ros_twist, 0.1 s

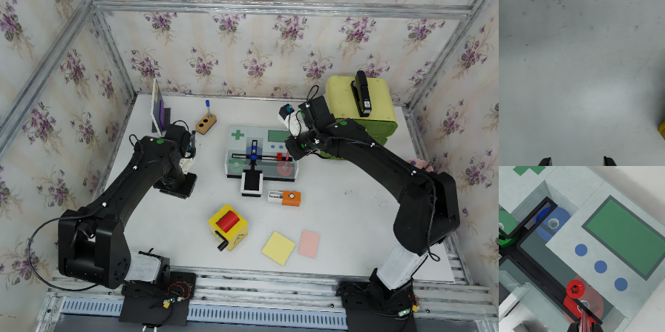R 389 -52 169, 45 38 -81, 64 -77 0, 6. L 235 263 121, 10 1 -99, -21 -98 -3, 31. Camera -157 49 885, 54 2 -84, 5 -100 1

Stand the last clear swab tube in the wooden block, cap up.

right_twist: {linear: {x: 0.013, y: 0.032, z: 0.024}, angular: {x: -0.05, y: -0.06, z: 0.02}}
right_gripper: {position: 0.000}
left_twist: {linear: {x: 0.083, y: 0.074, z: -0.020}, angular: {x: -0.02, y: -0.09, z: 0.26}}
left_gripper: {position: 0.032}
